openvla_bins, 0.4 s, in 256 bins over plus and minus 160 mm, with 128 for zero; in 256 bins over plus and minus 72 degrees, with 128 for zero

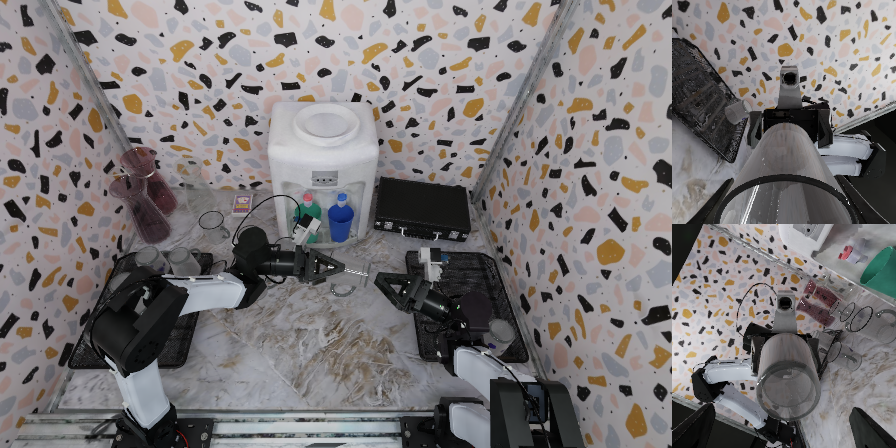R 103 120 736, -88 -43 19, 8 26 96, 98. L 8 100 753, 100 4 -6, -5 -28 -96, 73. Camera 872, 4 -65 -76

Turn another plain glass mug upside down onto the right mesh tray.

128 127 128 128 128 128 255 128 128 128 128 128 128 136
